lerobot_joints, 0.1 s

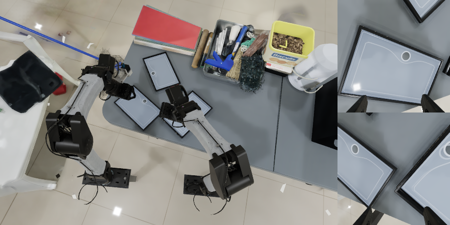R joints 30 91 62 -38 -9 38, 300 -25 91, 25 33 -91, -6 -93 -35, 65. L joints 0 103 81 -58 20 13, 371 173 106, 16 -33 -93, -28 -92 28, 66. Camera 5 -45 902, 35 2 -94, 9 -100 1
{"right_j1.pos": 30.2, "right_j2.pos": 91.1, "right_j3.pos": 62.0, "right_j4.pos": -38.2, "right_j5.pos": -8.8, "right_j6.pos": 38.1, "right_grip.pos": 69, "left_j1.pos": -0.1, "left_j2.pos": 103.4, "left_j3.pos": 81.4, "left_j4.pos": -58.2, "left_j5.pos": 19.6, "left_j6.pos": 12.9, "left_grip.pos": 70}

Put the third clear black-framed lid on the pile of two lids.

{"right_j1.pos": 38.5, "right_j2.pos": 90.4, "right_j3.pos": 60.9, "right_j4.pos": -31.6, "right_j5.pos": 2.5, "right_j6.pos": 56.7, "right_grip.pos": 70, "left_j1.pos": 3.5, "left_j2.pos": 112.2, "left_j3.pos": 91.3, "left_j4.pos": -66.7, "left_j5.pos": 23.2, "left_j6.pos": 27.9, "left_grip.pos": 70}
